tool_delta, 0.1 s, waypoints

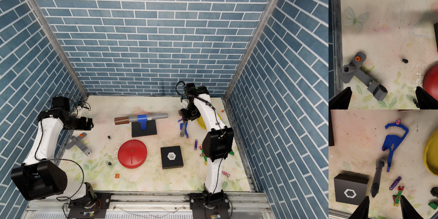R 153 722 499, -5 100 5, 94 3 33, 45. L -435 699 438, 1 92 40, 100 -1 0, 92. Camera 899, 1 78 63, 100 -2 0

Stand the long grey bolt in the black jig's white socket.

R498491514498494498499 L500500500500501500500
